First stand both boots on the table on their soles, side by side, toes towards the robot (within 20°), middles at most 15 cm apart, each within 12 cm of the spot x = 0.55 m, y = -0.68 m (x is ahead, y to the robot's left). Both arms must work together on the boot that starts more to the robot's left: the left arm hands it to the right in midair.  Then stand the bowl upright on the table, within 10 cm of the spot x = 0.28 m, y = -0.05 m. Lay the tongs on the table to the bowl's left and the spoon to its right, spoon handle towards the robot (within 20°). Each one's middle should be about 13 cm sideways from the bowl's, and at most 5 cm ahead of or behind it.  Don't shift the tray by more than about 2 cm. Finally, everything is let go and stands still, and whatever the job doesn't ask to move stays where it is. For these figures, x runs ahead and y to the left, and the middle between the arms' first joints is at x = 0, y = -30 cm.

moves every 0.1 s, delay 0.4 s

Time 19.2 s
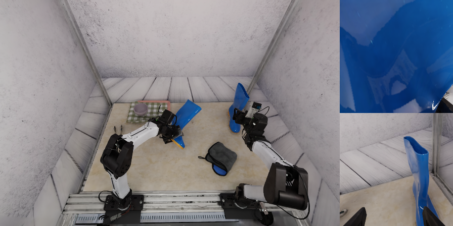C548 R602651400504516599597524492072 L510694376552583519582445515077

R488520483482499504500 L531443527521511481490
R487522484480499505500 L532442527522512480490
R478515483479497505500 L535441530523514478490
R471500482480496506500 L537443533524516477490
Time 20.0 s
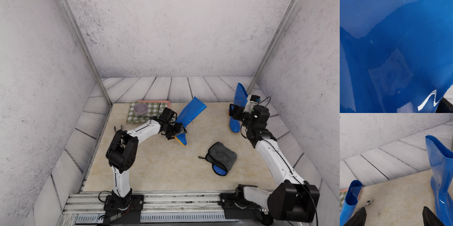C548 R587638396491525596595532501072 L516695383563575516576435501077

R482510486482499503500 L532440526523513479490
R481511487481499502500 L532441527523514478490
R489526489479500501500 L529440523522512480490
R481522490479499502500 L532439526523514478490
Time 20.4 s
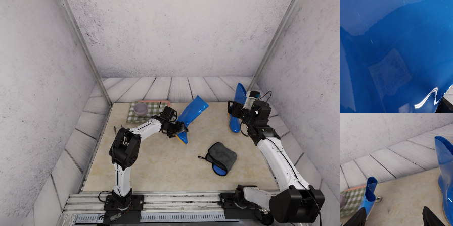C548 R582631393487527595593536502072 L519695386568572515573432495077

R478517490479499502500 L532438527524516477490
R482519491481499501500 L530438524523514478490
R485519491481500500500 L529438523523514479490
R488524490480500499500 L528437521523514479490
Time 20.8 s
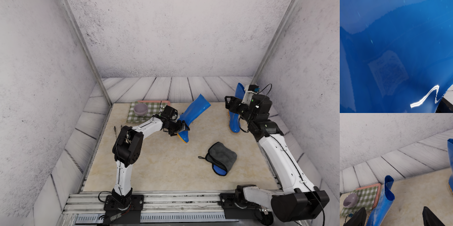C548 R577624392483528595592539505072 L521696389571569513570430490077

R486524493480500499500 L529436521523514479490
R486526495481500499500 L527437520522514479490
R489529495482500499500 L525438518522513480490
R492531495482501498500 L524438517521512480490
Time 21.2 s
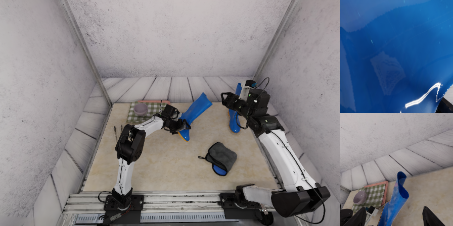C548 R569618392478531593590543507072 L525695393575565511566426483077

R493531495483501497500 L523438515521512481490
R494528494484501497500 L523438515521512481490
R495528494485501497500 L523438515521511481490
R495528494485501497500 L522438515521511481490
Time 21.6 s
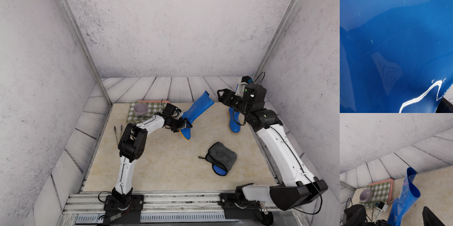C548 R564616393475533591588546508072 L527695395578562509562425478077

R496528494485501496500 L521439514520511481490
R498529494485501496500 L520439514520510482490
R501530493485501495500 L519438513520509482490
R502532492485501495500 L519438512520509482490
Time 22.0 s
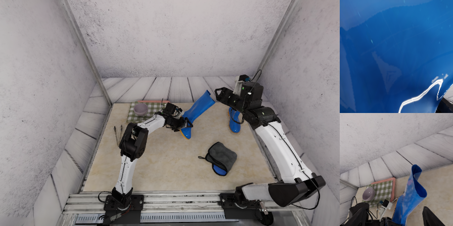C548 R561615394474534590588548508072 L528695396580560508560424476077

R502531492485501495500 L519438512520509482490
R502531492486501495500 L519438511520509482490
R502531492486501495500 L518441511519508483490
R502530491487501496500 L514450508516507486490
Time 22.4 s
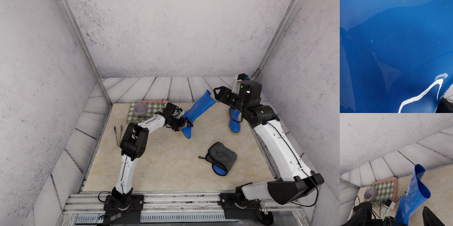C548 R560614395473534590587548508072 L529695397580559507559423475077

R502526492488501496500 L510461504512505489490
R502521492490501497500 L506471502509503493490
R502516494492500498500 L503479502506502495490
R501511495495500499500 L501483501505500497490
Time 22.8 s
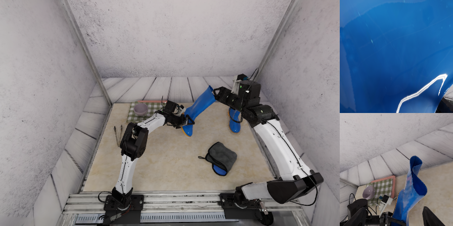C548 R560617395474538589588547505072 L532687399586551508551421465077

R501505497 L501487501504500498490
R501502498 L500492501
hold
L499505501
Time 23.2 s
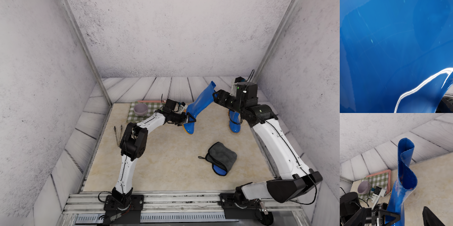C548 R561621393476545586589545502072 L534683400588546508545420460077

L499507500
L499507500
L499507500
L499507500
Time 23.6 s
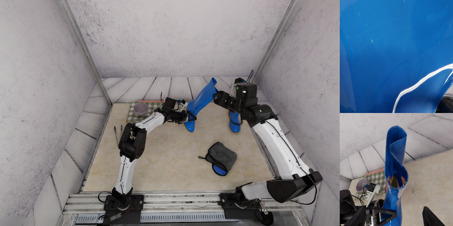C548 R561622393476547585589545501072 L534678400590543510543421456077

L499507500
L499507500
L499507500
R499497500 L500507500
R499496500 L499507500
R500497500 L500506500
R500497500 L500506501
R500497500 L500505501
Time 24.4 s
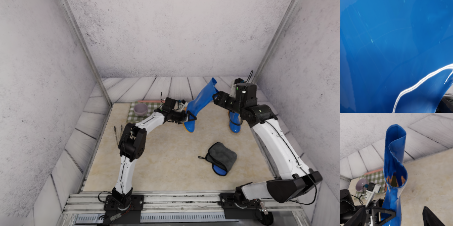C548 R561623393476547585590545500072 L534678400590544509543421456077

L500505501
L500505501
L500505501
R498504515500501499500 L500504501
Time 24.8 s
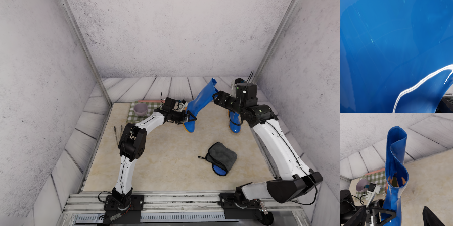C548 R561622393476546585589545501072 L534679400589544509543421457077

R497508526 L500504501
R497510531499502498500 L500504501
R495512532 L500504500
R497510527 L500504500
R498506523 L500504500
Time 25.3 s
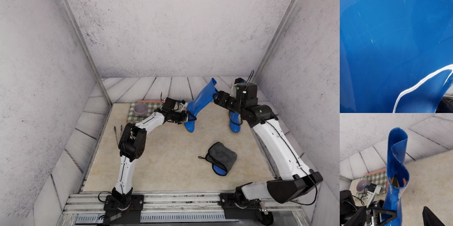C548 R560622394476546585589545501072 L534679400589544510544421457077

R499504521 L500503500
R500503519
R500503518
R501504516
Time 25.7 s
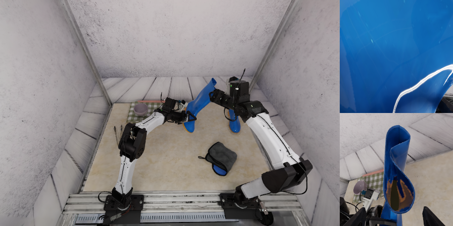C548 R558627402476548584590544500072 L534679400589544510544421457077

R501504515
R501505515
R501505515
R501503513
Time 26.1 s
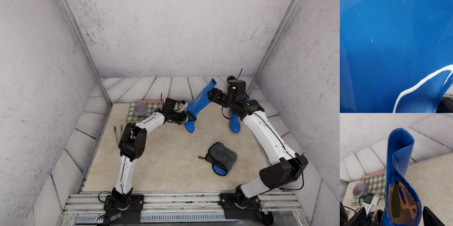C548 R557628405476548585590544500072 L534680400589545509544421457077

R502502510
R503501508
R503501507
R503501507500501499460
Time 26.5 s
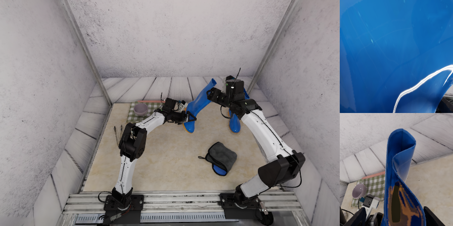C548 R557629408476547585590544500072 L534680400589545509544421457077

R503502507500501499460
R502502506500501499460
R499499504501500499476 L502501497
R498499503501500499477 L502501497
